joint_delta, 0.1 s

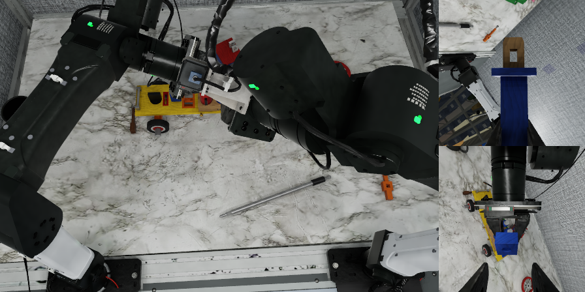R joints 63 86 109 -64 24 -26, 236 0 385, 67 42 -61, 74 -36 56, 43. L joints -25 100 96 -53 61 -88, 302 3 294, -13 -90 -41, 74 -36 57, 22. Camera -24 27 790, 38 -1 -93, -5 -100 -1

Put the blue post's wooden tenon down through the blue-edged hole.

R500500500500500500501 L502502509491515495478
